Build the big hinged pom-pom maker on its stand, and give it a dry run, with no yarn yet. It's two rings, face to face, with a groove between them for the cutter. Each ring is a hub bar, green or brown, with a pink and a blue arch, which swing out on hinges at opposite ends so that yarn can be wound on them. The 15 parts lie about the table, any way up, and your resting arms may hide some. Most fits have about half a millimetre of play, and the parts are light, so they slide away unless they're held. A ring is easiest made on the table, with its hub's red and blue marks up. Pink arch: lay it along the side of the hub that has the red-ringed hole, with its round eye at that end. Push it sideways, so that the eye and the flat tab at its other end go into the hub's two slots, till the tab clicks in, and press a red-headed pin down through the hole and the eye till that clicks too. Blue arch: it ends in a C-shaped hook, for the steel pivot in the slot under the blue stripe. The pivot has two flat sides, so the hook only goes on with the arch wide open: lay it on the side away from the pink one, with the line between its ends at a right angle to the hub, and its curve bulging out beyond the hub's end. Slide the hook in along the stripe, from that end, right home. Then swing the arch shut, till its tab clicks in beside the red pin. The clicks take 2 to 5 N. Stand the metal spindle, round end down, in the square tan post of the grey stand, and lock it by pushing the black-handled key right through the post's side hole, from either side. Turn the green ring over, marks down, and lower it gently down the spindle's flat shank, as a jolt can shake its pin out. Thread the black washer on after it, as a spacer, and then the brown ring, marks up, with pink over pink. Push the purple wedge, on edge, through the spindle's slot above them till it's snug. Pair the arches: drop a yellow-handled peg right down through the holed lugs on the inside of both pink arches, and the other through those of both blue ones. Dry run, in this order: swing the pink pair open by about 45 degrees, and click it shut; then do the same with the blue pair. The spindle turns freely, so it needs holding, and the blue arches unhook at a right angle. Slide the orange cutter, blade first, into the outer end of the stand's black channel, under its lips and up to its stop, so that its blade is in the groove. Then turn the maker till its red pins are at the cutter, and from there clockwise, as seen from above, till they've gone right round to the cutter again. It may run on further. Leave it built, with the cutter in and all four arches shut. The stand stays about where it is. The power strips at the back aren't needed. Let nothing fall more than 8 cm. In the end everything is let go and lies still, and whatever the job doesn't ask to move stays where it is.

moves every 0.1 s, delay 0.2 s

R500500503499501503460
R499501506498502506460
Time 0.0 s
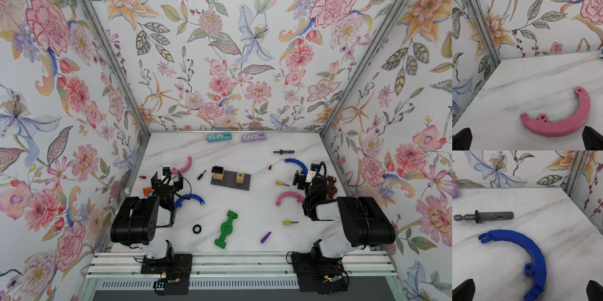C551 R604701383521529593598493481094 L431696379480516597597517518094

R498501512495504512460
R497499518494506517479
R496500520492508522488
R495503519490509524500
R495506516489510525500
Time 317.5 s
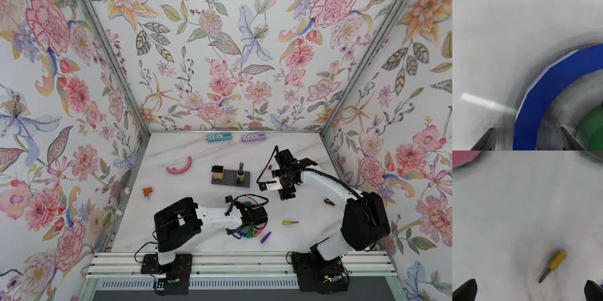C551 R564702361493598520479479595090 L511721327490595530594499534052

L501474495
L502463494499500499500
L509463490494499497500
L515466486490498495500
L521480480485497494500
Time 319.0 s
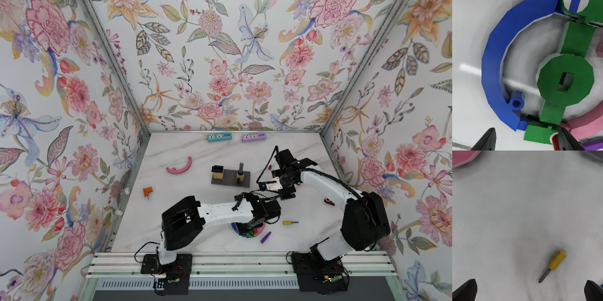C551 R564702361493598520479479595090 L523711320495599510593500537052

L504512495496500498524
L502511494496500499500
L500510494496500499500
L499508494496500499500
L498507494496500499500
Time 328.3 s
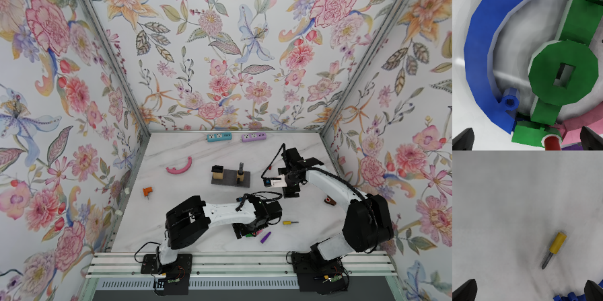C551 R571701363494597522493478597090 L526714319498600507593499536090

R506497503502508502500 L499492527506516503500
R502498502501505502500 L500499526506514503500
R502499502501503501500 L500506522506513504500
R501499502 L502508520505511503500
L504506519505509502500
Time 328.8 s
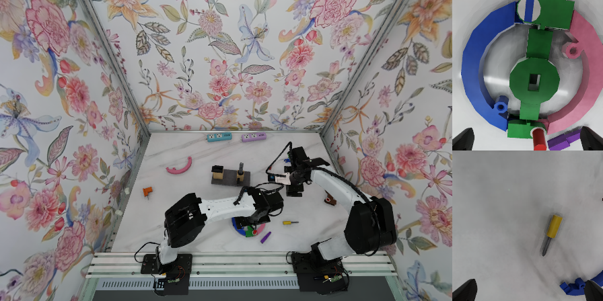C551 R575700364495597524505476597090 L528709325500599510598498521090

L504503518505507501500
L504504516505505500486
L504506514505504500486
L503509513504503500492
L501510512504502501500
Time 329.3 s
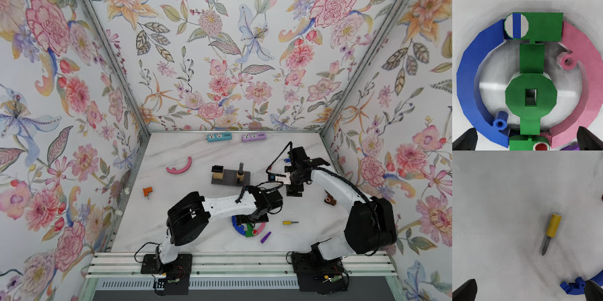C551 R575700364495597524506476597090 L528711328499599512599499513080

L499509510503502502500
L497508509503501502500
L496507508503501502500
L496507508503501502500
L495506507502501503500
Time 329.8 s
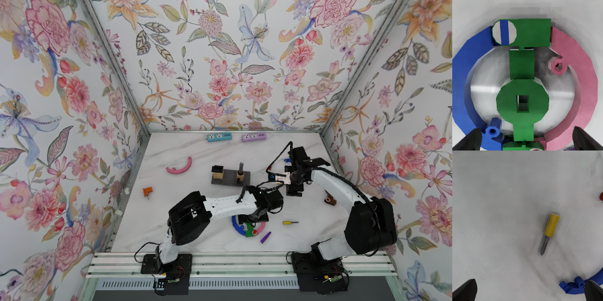C551 R575700364495597525507475597090 L530712329501599513599498511077

L495506507502500503500
L495506507502500503500
L495506507502500503500
L495506507502500503500
L495505507502500503500
L495505507502500503500
L496504506
L497503505
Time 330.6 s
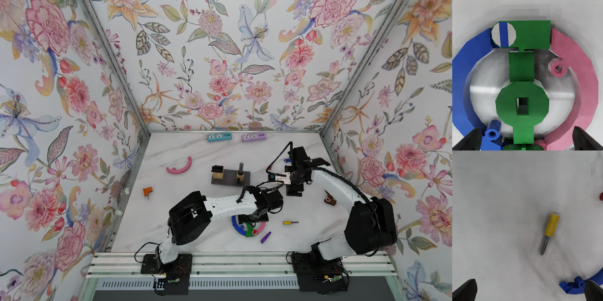C551 R575700364495597525507475597090 L530712329501599514599498510077

L497503505
L497503505
L497503505
L497502504
L498501502
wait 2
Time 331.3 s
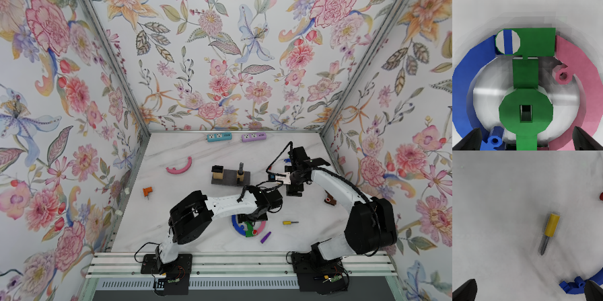C551 R575700364495597525507475597090 L529713331499599515599500510077

hold
L499507501500500500492
L499512503500500500492
L499512503
L500513503
L501512502
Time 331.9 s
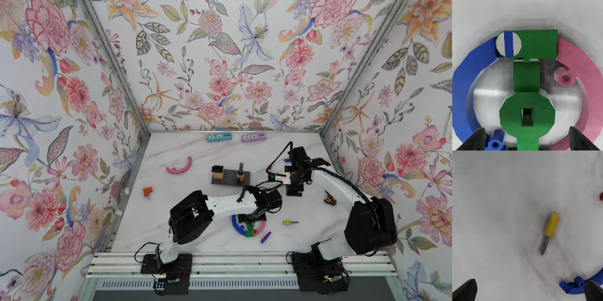C551 R575700364495597525507475597090 L528715331498599515599500510069

L501512501
L500512501
L501511502
L501508502
L501508502
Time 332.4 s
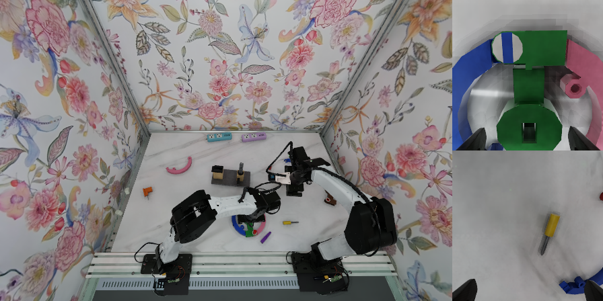C551 R575700364495597525507475597090 L528718332498599515599500510069

L501508501
L500507501
L500505500
L500504500
L500503500
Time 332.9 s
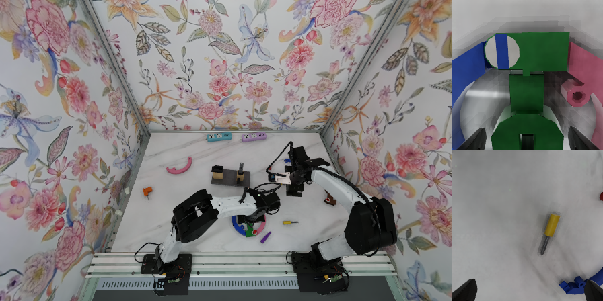C551 R575700364495597525507475597090 L528721332498599515599500510069

L499503500
L499503500
L499502500
L499502500
L499502500
L499502500
L499502500
L499502500
L499502500
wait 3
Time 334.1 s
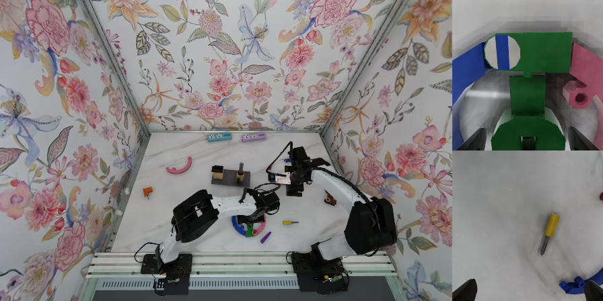C551 R575700364495597525507475597090 L528721332499599515599500510069

hold
L500500500500500500460
L500500500500500500460
L500500499500500500460
L500500499500500500460
L500500500500500500460
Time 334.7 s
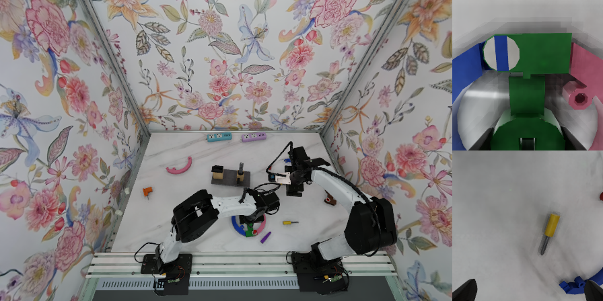C551 R575700364495597525507475597090 L528722332499599515599500510054

hold
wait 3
R498499499500502503460 L500493499
R497497498501505505460 L500486499
R494495496501510511473 L499473500500499498490
R491493496502514515494 L499460501501499496490
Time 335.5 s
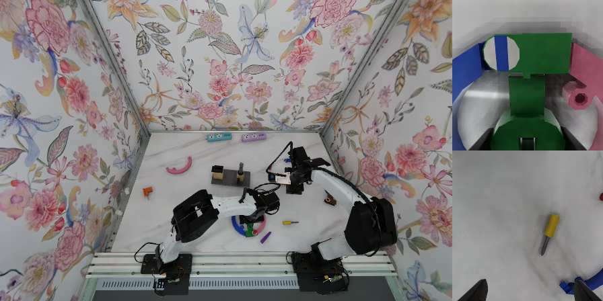C551 R575700364494597525507475597062 L528722332499599515599500510054

R488492496502517519500 L501453505502497488490
R485491497501518521500 L504448508504496479490
R484490498500519522500 L504450510505495472490
R483490498499519523500 L504458509504495470490
R483490498498519524500 L508464509504496468490
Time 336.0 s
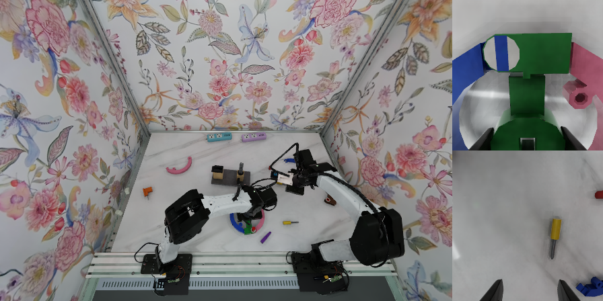C551 R573697361482594528528477593046 L525713334504599517599494513054

R483490497498518524500 L514464511505496466490
R482488498497518525500 L517461512505496464490
R482488498496517525500 L519457513506496463490
R481487499496516525500 L520454514507496462490
R481487498495516526500 L520453514507496462490
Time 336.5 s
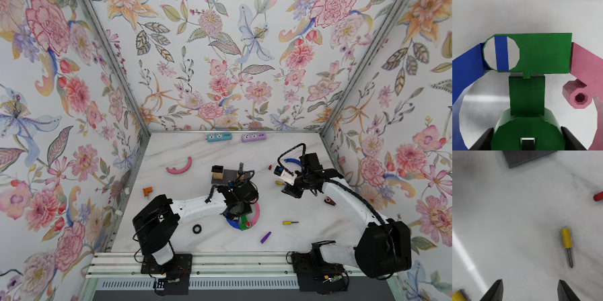C551 R569695358466589531550489586046 L520708336527594520593469520054

R481487498494515526500 L520451514507496461490
R482485498493514526500 L520449514508497460490
R482485499492513526500 L519447514509497460490
R481484498491512526500 L519444514509497460490
R481484497490512526500 L519441515510497459490
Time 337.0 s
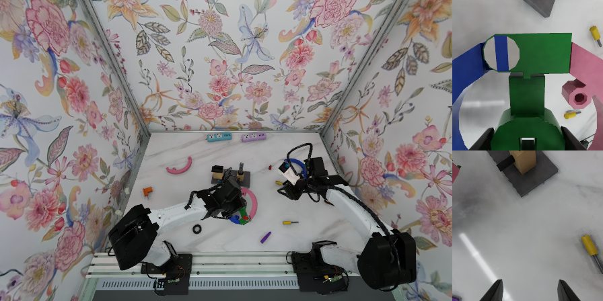C551 R563691355447578533567514573046 L518702340555578529574438526054

R481484497490511527500 L518438515510498458490
R482483497489510527500 L516436514511498458490
R482483497489509526500 L515433514512498458490
R482481497488507526500 L515430513513499458490
R481481496487506526500 L513427512514499458490
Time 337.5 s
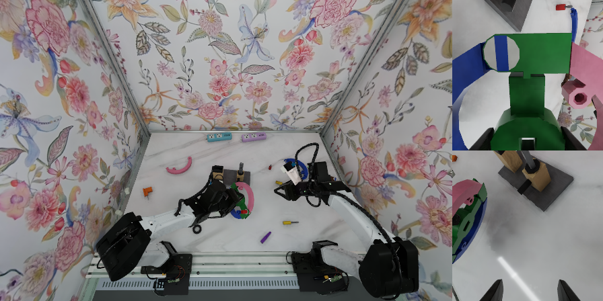C551 R559688352433566533569540560046 L517698344572558537551419529054

R482481497486505525500 L511426511514499458490
R482481496485504525500 L509428510514499458490
R482480496485502524500 L508435507514500464490
R482480495484501524500 L506439504513501468490
R483479494484500523500 L506441501513502475490
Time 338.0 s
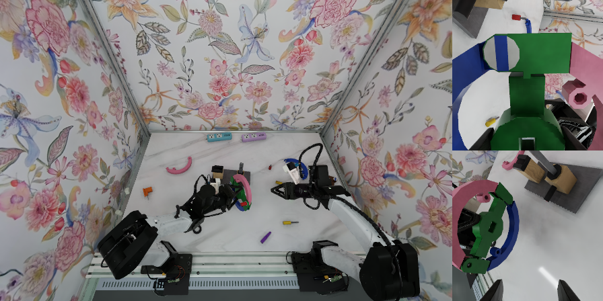C551 R553684349418549528557571541046 L517689350583527548514405528054

R482480493483499523500 L506446499512503480490
R482479493482497522500 L505454497511503484490
R482479493482496521500 L505461496510503487490
R481478492482494520500 L504465496509503489490
R481481491480493519500 L504467496508503490490
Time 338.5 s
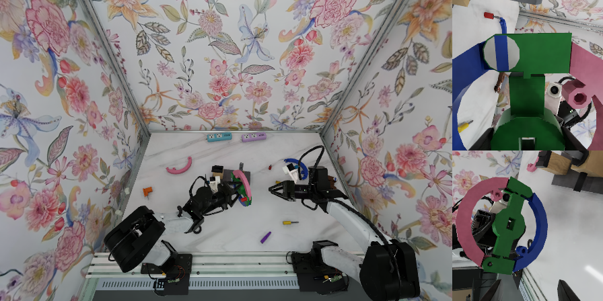C551 R548679346408532521537591521046 L518683351585511551499403524054

R482481492479491517500 L504468496508504490490
R482482492479490516500 L504468496508503490490
R480483493481490514500 L504468496508503490490
R478486493484491512500 L504469496508503490490
R483488496490493508500 L504469496508504491490
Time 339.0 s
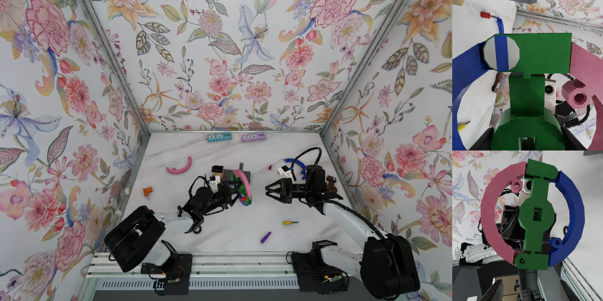C551 R542674343402516507516599497046 L518682352585510551498403523054

R485489500496496505500 L504469496508504491490
R485491503500498503500 L504469495508504491490
R484495503 L504469495508504491490
R485498504 L504469495508504491490
R488500506 L504469495508504491490
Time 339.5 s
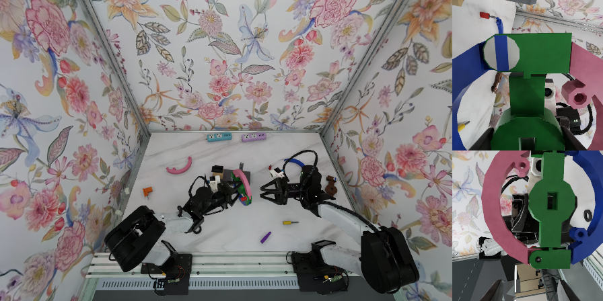C551 R536671340400509498509598485046 L518682352585510551498403523054

R488500507502502501500 L504469495508504491490
R488501508502503501500 L504470496508503491490
R488501507502503501500 L503473497507502492490
R491499507502503501500 L502477498506501494490
R494498507503503501500 L502481498505501495490
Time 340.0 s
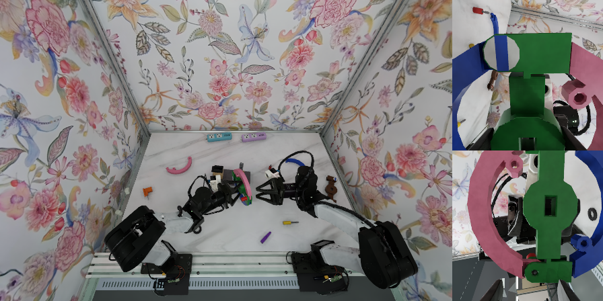C551 R532671339400508496508598484046 L518681351586507550496402521054

R496499507503502500500 L502482498504501495490
R496500506503502500500 L502483498504501496490
R496501506 L502484498504501496490
R496501506 L502484498504501496490
R496501506 L502484498504501496490
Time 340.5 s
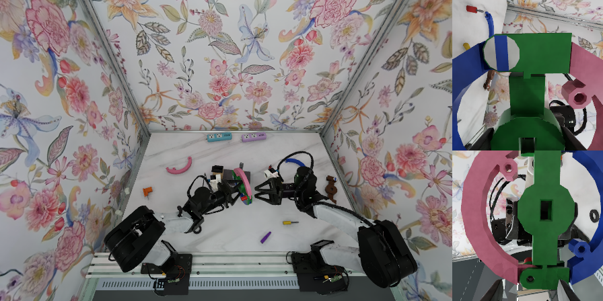C551 R531671340400507497508598484046 L518679351587504550493402520054

R496501506 L502485498504501496490
R496500506 L502485498504501496490
R496500506 L502484498504501496490
R496500505 L502485498504501496490
R496500505 L502485498504501496490
R497500506 L502485498504501496490
R497500505 L502485498504501496490
R497500506 L502486498504501496490
R497500506 L502487498503501497490
R497500506 L501489499502501498490
R497500505 L501491499
R497500505 L502493499
R497499505 L502496500
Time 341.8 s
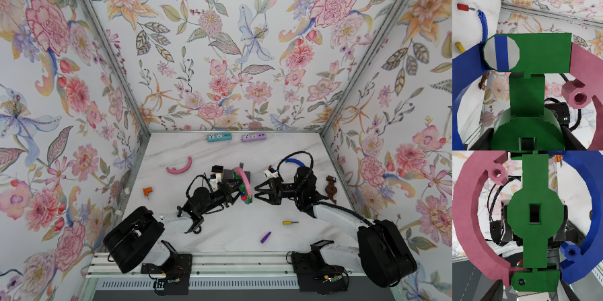C551 R531671340400508497508598483046 L518676351587501549491402517054

R497499504503501500500 L502496500
R497499504 L502496500
R497499504 L502496500
R497499504 L502496500
R497499504503501500500 L502496500
R497498504503501501500 L502496501
R498496504503501501500 L501497501
R499496503 L501498501
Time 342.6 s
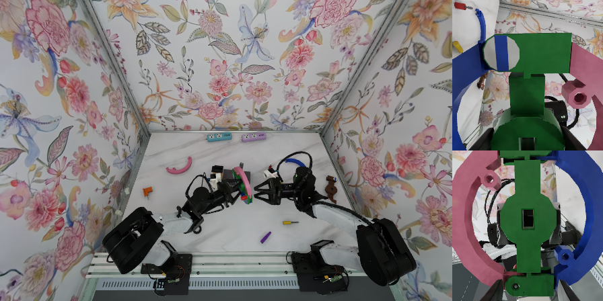C551 R530672340400508498508598483046 L518676351587500549491402517054

R499497502
R499497502
R499497502
R499497501
R499497502
R499497501
R499497501
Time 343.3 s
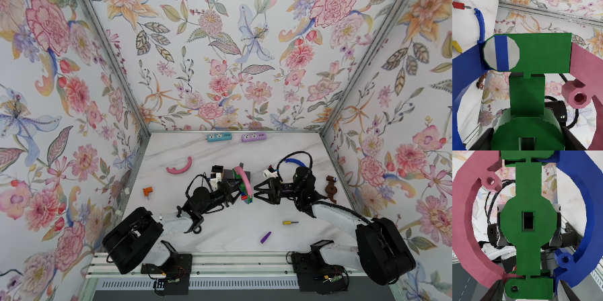C551 R530672341400508498508598485046 L519675351587500549491402517054

R499497501
R499497501
R499497501
R499498501
R500498501
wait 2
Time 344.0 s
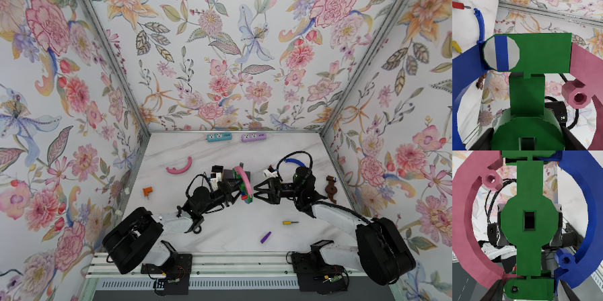C551 R530672341400507498508599486046 L519675351587500549491402517054

hold
R497499501
R493500502
R489500502
R487500503
R491498503
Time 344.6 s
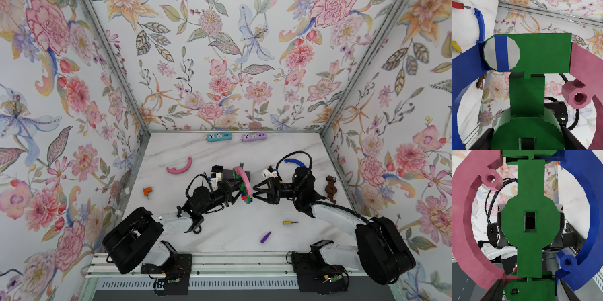C551 R529672340400507498508599485046 L519675351587500549491402517054

R492497504
R492496505
R492496504
R491496504
R491496503
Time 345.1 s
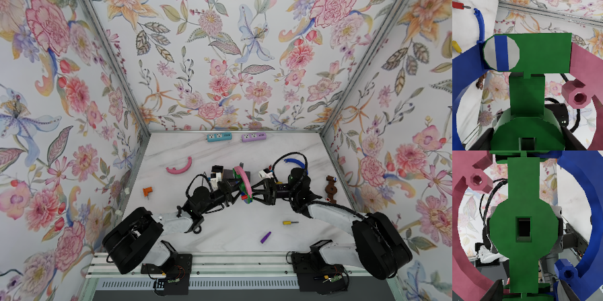C551 R525673340400508498508598485046 L519675351587500549491402517054

R491496502
R491495501 L500498500
R491495499 L502497498
R492495498501497501500 L502497497
R492495497501497501500 L503497497
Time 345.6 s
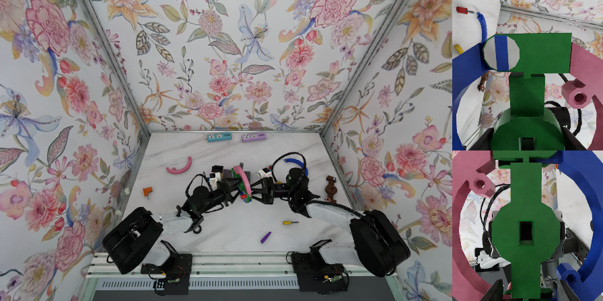C551 R524673342400508501508598484046 L518676352586501551491402518054

R494496498501497501500 L502496497
R497496499 L501496499
R498496499 L500497500
R498496499 L500497500
R498496499 L500496500
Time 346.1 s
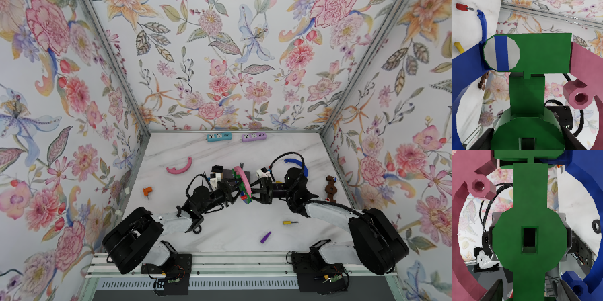C551 R522673342400508500508599485046 L518676351587501549491402518054

R498496499 L500496500
R498496499 L500497500
R498496499 L500497500
R498496499 L500497500
R498497499 L500497500
R499498499 L500498500
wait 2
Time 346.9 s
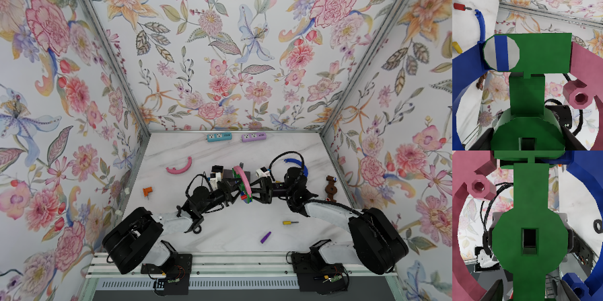C551 R522672342400508499508599485045 L518675351587500549491402518054

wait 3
R499499499500500500460
R499499499500500500460
R501500500500500500475
R501501500500500500477
R501501500500500500477
